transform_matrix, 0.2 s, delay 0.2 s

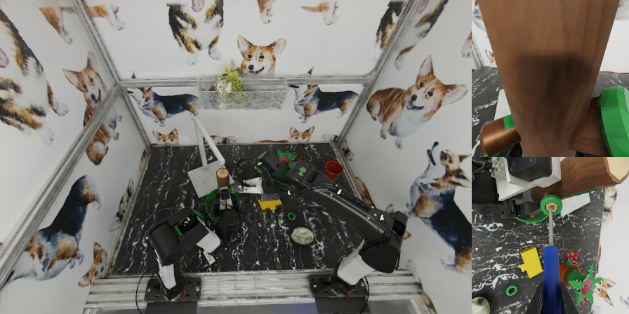R 277 -16 264, 47 29 -83, 86 6 51, 15. L 331 116 132, 99 13 -8, 13 -99 -1, 50. Camera -129 70 893, 66 -1 -75, -2 -100 -1
right matrix: -0.197 0.861 0.470 0.277 0.955 0.060 0.290 -0.016 0.221 0.506 -0.834 0.264; gripper: 0.015
left matrix: 0.079 0.126 0.989 0.331 0.003 -0.992 0.126 0.116 0.997 -0.007 -0.078 0.132; gripper: 0.050

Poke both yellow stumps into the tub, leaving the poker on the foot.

right matrix: -0.201 0.855 0.477 0.278 0.956 0.066 0.284 -0.015 0.212 0.514 -0.832 0.262; gripper: 0.000
left matrix: 0.079 0.127 0.989 0.331 0.002 -0.992 0.127 0.116 0.997 -0.008 -0.079 0.132; gripper: 0.039
